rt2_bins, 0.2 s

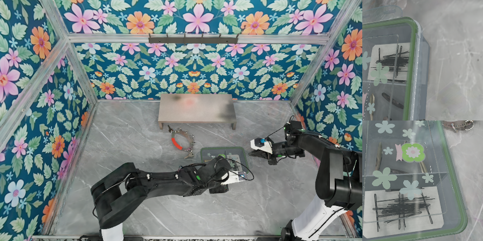R 336 -231 101, 18 76 -63, 98 -10 16, 0. L 232 -106 97, 38 -58 -72, -91 -12 -39, 0. Camera -117 69 886, 63 0 -78, 0 -100 0

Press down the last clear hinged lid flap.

0 122 122 122 132 121 125 255 143 150 133 121 111 122 255
